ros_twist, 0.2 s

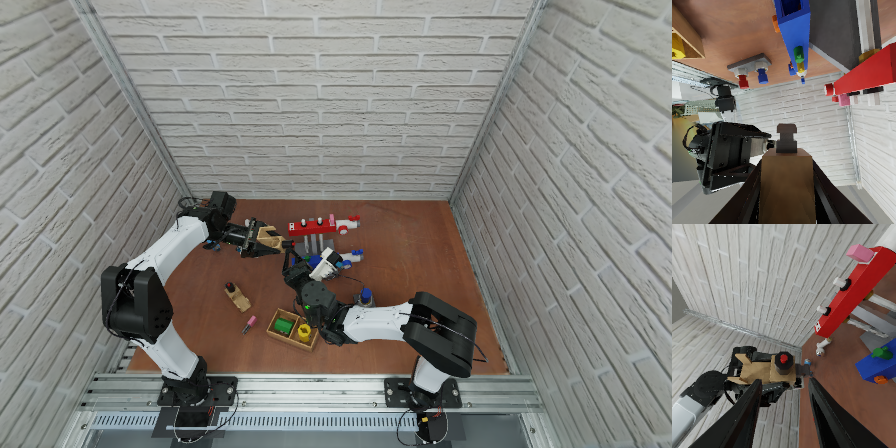R 284 46 243, 92 40 1, 15 -31 -94, 47. L 329 101 238, -2 -93 -37, 98 -9 16, 37. Camera -140 -73 889, 64 1 -77, 1 -100 0

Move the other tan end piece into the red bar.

right_twist: {linear: {x: 0.035, y: 0.017, z: 0.001}, angular: {x: 0.05, y: 0.00, z: 0.00}}
right_gripper: {position: 0.047}
left_twist: {linear: {x: 0.000, y: 0.000, z: 0.000}, angular: {x: 0.00, y: 0.00, z: 0.00}}
left_gripper: {position: 0.000}
